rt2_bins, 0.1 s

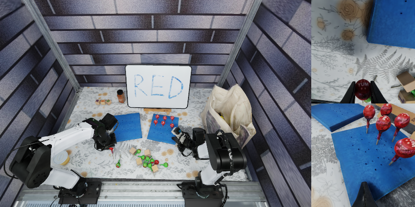R 275 -182 31, 53 68 -51, 80 -60 4, 0. L 207 183 62, 4 -6 -100, 33 -94 7, 24. Camera -142 -76 873, 64 0 -77, 0 -100 0

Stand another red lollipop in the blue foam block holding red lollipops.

0 128 128 128 128 128 128 255 129 122 134 125 117 120 255
